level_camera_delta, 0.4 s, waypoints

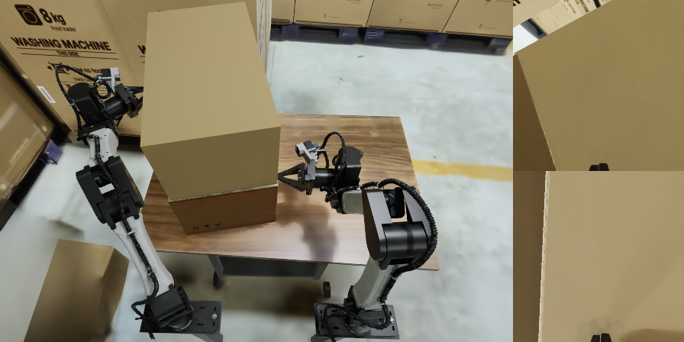R 50 706 450, -100 2 8, 3 99 12, 0. L -342 618 711, 75 1 66, 29 -90 -32, 0. Camera 891, -2 83 55, 100 2 0

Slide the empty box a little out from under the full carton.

R503518510491502499500 L490456452533498531500
